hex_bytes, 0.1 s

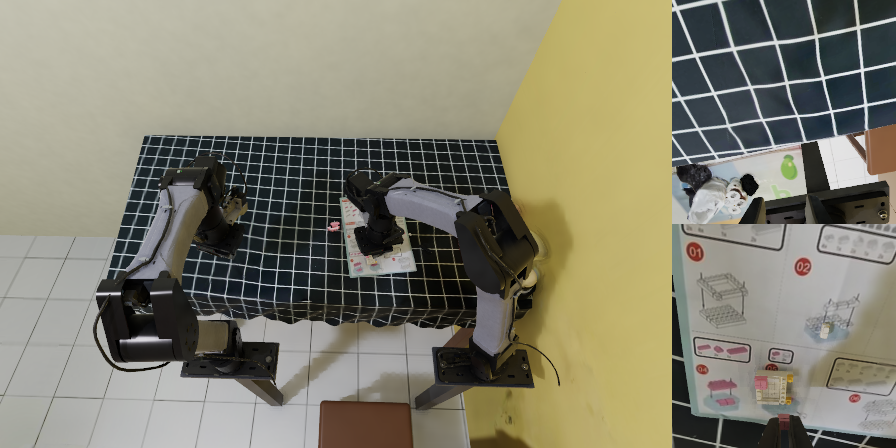R 91 836 428, -1 100 -3, 97 2 26, 7. L -251 742 382, 0 100 -1, 96 0 -28, 25. Camera 879, -1 85 52, 100 1 0

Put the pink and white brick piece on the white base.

7F47E28097FF800807F57800800800800800800B71
